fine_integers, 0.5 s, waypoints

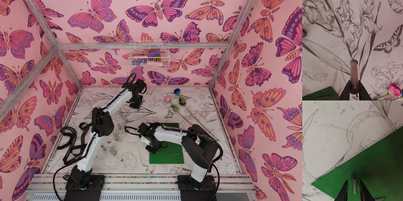R 176 -78 25, -1 0 -100, 80 -60 0, 18. L 465 38 88, 20 -6 -98, 93 -29 21, 13. Camera -126 -62 882, 63 1 -78, 0 -100 -1
17597,-7786,2454,28056,14114,-131,1799,46465,3793,8825,23859,17605,1857,1343

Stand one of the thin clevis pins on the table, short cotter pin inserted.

17596,-7788,2453,28060,14106,-132,1814,43108,4965,6263,25184,18396,367,0
